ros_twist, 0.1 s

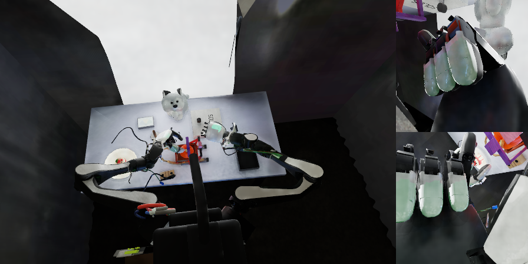R 375 -120 217, 12 23 -97, -38 -89 -26, 66, tips 28 112 70, 33 23 80, 15 70 -3, 30 67 -19, 44 66 -31. L 360 55 164, -4 -76 -65, 99 5 -12, 53, tips 6 -113 87, 5 -35 91, 16 -80 19, 36 -79 13, 54 -79 7. Camera -182 -5 1281, 48 -3 -88, -9 -100 -1

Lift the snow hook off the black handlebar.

right_twist: {linear: {x: -0.038, y: 0.068, z: 0.001}, angular: {x: -0.85, y: -0.94, z: 0.33}}
right_gripper: {position: 0.050}
right_thumb: {thumb_x: 0.004, thumb_y: -0.020, thumb_z: -0.001}
right_index: {index_x: 0.003, index_y: 0.019, index_z: -0.003}
right_middle: {middle_x: 0.000, middle_y: 0.000, middle_z: 0.000}
right_ring: {ring_x: 0.000, ring_y: 0.000, ring_z: 0.000}
right_little: {little_x: 0.000, little_y: 0.000, little_z: 0.000}
left_twist: {linear: {x: 0.000, y: 0.000, z: 0.000}, angular: {x: 0.03, y: -0.04, z: 0.06}}
left_gripper: {position: 0.049}
left_thumb: {thumb_x: 0.000, thumb_y: 0.000, thumb_z: 0.000}
left_index: {index_x: 0.000, index_y: 0.000, index_z: 0.000}
left_middle: {middle_x: 0.000, middle_y: 0.000, middle_z: 0.000}
left_ring: {ring_x: 0.000, ring_y: 0.000, ring_z: 0.000}
left_little: {little_x: 0.000, little_y: 0.000, little_z: 0.000}
